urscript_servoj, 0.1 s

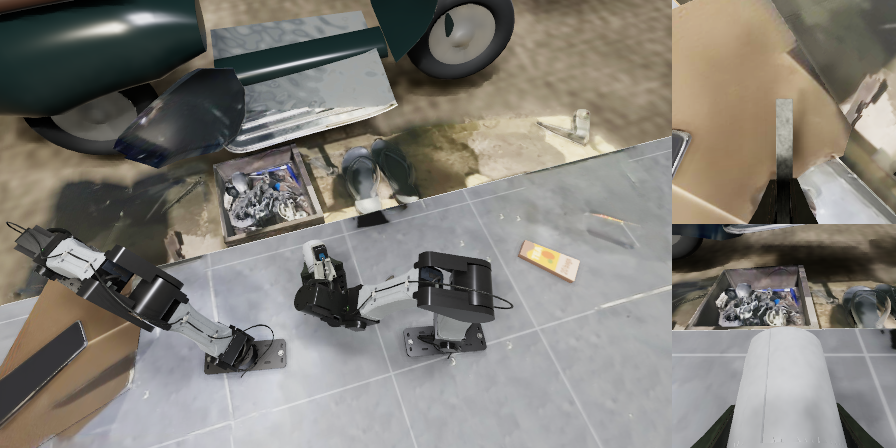R joints 78 96 37 13 54 43, 206 56 80, 88 23 -42, 23 -97 -4, 60. L joints 60 105 80 -44 2 5, 212 613 98, 20 29 -94, 82 -57 0, 10. Camera -165 27 973, 48 -3 -88, -8 -100 -1
servoj([1.3537, 1.6699, 0.6401, 0.2208, 0.9424, 0.7494]) # right
rq_move(88) # right
servoj([1.0528, 1.8320, 1.3881, -0.7682, 0.0326, 0.0840]) # left
rq_move(228) # left

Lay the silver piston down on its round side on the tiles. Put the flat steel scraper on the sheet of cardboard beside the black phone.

servoj([1.3525, 1.7040, 0.6270, 0.2405, 0.9957, 0.7430]) # right
rq_move(201) # right
servoj([1.1357, 2.0526, 1.5763, -0.7604, 0.0027, -0.0094]) # left
rq_move(255) # left
